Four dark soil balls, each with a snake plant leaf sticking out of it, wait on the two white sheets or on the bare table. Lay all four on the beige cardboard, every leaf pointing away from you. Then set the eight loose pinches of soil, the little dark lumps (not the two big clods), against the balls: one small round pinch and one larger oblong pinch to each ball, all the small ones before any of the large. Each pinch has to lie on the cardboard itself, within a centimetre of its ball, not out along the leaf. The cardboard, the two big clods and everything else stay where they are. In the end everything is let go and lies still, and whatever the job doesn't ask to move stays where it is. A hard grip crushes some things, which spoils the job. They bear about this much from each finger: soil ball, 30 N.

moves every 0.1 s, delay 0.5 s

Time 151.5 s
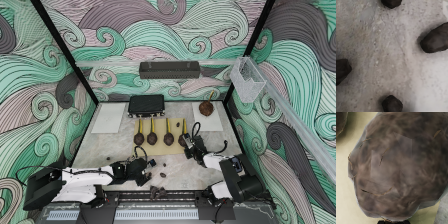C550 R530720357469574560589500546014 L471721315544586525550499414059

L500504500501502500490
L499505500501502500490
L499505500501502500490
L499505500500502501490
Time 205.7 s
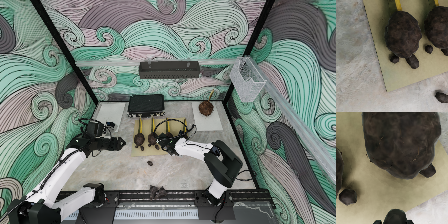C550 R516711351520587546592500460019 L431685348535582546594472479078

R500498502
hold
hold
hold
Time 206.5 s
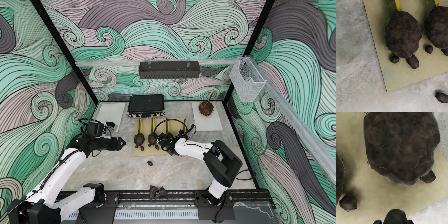C550 R516710352522585548591500459019 L431685348535582546594472479078

R503521509
R503524508
R502522508
R500518507
R499516506
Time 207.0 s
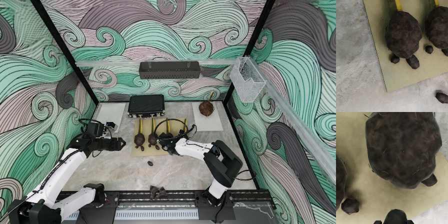C550 R517711354521585549591501459019 L431685348535582546594472479078

R499515504
R500514503
R500512502
R500511501
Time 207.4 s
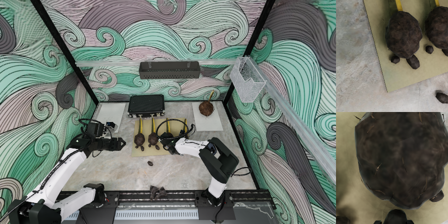C550 R518716357522584549591500459019 L431685348535582546594472479078

R500509500
R500508500
R500508500
R500508500
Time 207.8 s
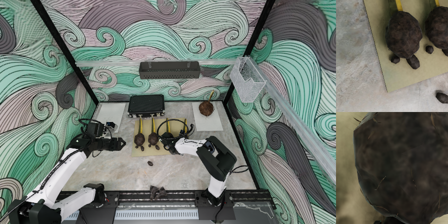C550 R519719358522584549591500460019 L431685348535582546594472479078

R500508499499501501518
R500506499499501500518
R501504499499501500512
R501502498
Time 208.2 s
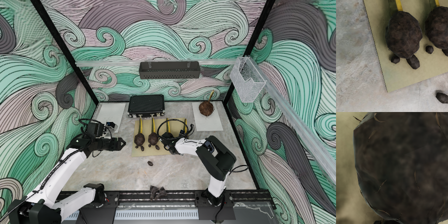C550 R519719358522584549592500460019 L431685348535582546594472479078

hold
hold
hold
hold
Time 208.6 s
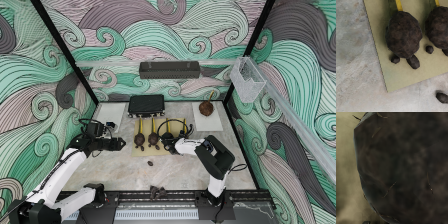C550 R518721359521585549592500460036 L431685348535582546594472479078

R498495496
R497490494
R491474484500496500500
R483458476501491501500
R474454475502483502500
R471459477503479503500
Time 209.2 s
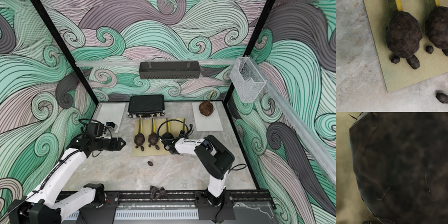C550 R519721359522585548591500459036 L431685348535582546594472479078

R473473481501476501505
R473483480500473500505
R473489480499471499506
R472491480499470500500
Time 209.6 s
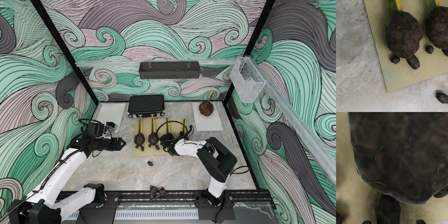C550 R516715352519585549594499465036 L431685348535582546594472479078

R469490484500469501500
R468489485501469503500
R467488485502469503505
R466488484502468504505
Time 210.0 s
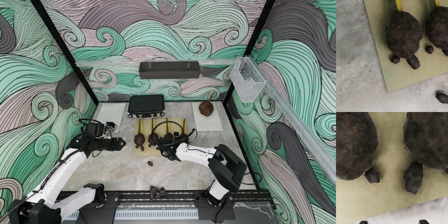C550 R509709346508585552599498487042 L431685348535582546594472479078

R465487484502468504505
R465487484502468504500
R464487483502468504500
R464487482502467504500
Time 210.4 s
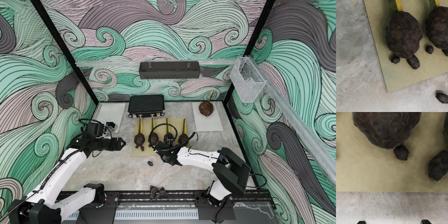C550 R503709341495586550599497514046 L431685348535582546594472479078

R463488481502467505505
R461488480502467505505
R461491482502469506505
R462493484502472505500
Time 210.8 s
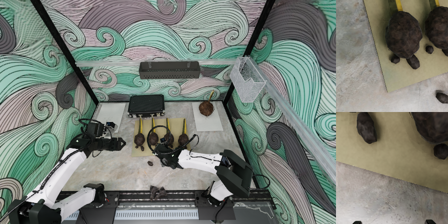C550 R495708337482587547591497541050 L431685348535582546594472479078

R465495488502476505500
R470495491501481505500
R472493495502485506500
R474492499502488507500
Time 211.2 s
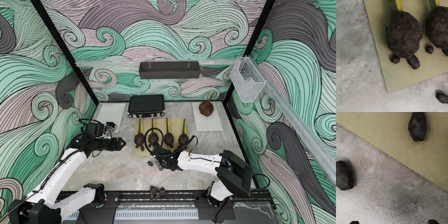C550 R487708331470587539577498564056 L431685348535582546594472479078

R475492501502490507500
R475493501502491507500
R476492503502492507500
R477491503503493507500
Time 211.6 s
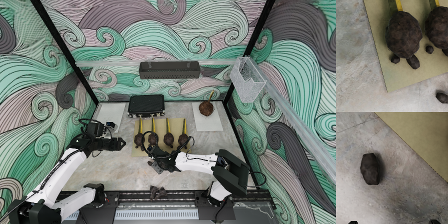C550 R483711328465588532565498576057 L431685348535582546594472479078

R479490503503494507500
R480489503503495507500
R482488503502496507500
R483488502502496506500
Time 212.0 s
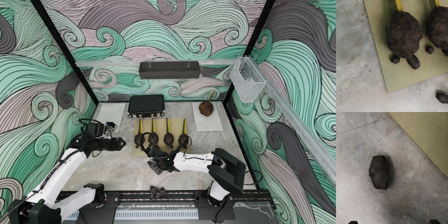C550 R481713328463588530561498579057 L431685348535582546594472479078

R484488501502496506500
R484487501502496506500
R484487502502496506500
R486489502502497506500
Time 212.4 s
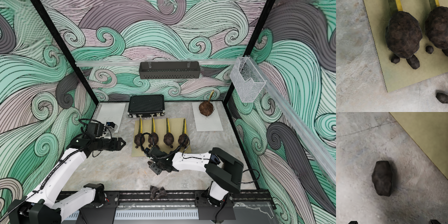C550 R480714328462588530559498580057 L431685348535582546594472479078

R490492501501497504500
R495496499
R498498499
hold
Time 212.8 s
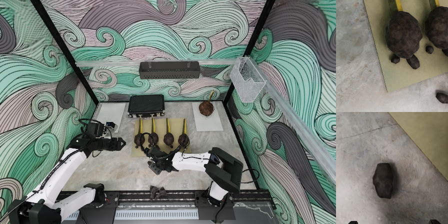C550 R478713329460587530559498581057 L431685348535582546594472479078

hold
hold
R499504501
R497508502
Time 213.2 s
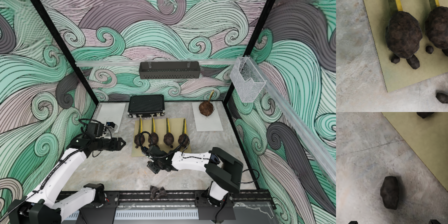C550 R476711329457585530557500582057 L431685348535582546594472479078

R494513503
R492518504
R492518505
R491516505
R491512505
R491511506
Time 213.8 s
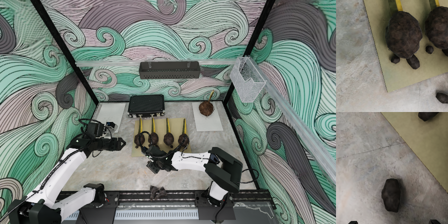C550 R475712330456585530557500583057 L431685348535582546594472479078

R492510505
R493510505
R494509504
R495509504
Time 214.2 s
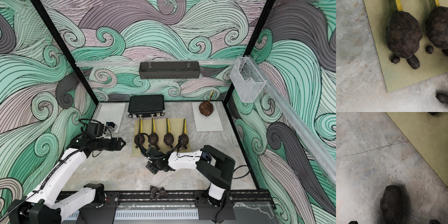C550 R473718331457586529557500582057 L431685348535582546594472479078

R497506503
R499505502
R500503501500500500495
R501503501500500500495
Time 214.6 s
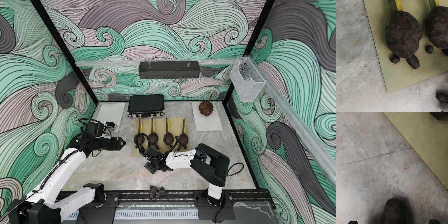C550 R470721332457585530556500583057 L431685348535582546594472479078

R501503501500500499490
R502504501500500499490
R502504500500500499490
R502503500500500499490
